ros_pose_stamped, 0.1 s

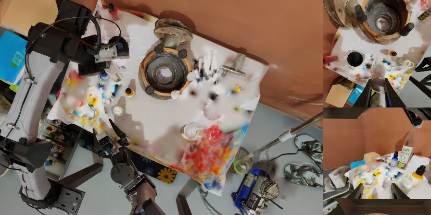R 274 168 71, 63 77 -14, 78 -63 1, 58. L 455 207 186, 15 -32 -93, -89 -46 2, 25. Camera 314 -15 972, 9 3 -100, 35 -94 1
right_pose: {position: {x: 0.2738, y: 0.1675, z: 0.0712}, orientation: {x: -0.682, y: -0.327, z: -0.592, w: 0.278}}
right_gripper: {position: 0.0584}
left_pose: {position: {x: 0.4547, y: 0.2069, z: 0.1857}, orientation: {x: 0.840, y: -0.512, z: 0.150, w: 0.102}}
left_gripper: {position: 0.0245}

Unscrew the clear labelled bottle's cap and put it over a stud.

right_pose: {position: {x: 0.2739, y: 0.1674, z: 0.0714}, orientation: {x: -0.682, y: -0.327, z: -0.592, w: 0.279}}
right_gripper: {position: 0.0590}
left_pose: {position: {x: 0.4547, y: 0.2055, z: 0.1874}, orientation: {x: 0.838, y: -0.514, z: 0.150, w: 0.103}}
left_gripper: {position: 0.0190}
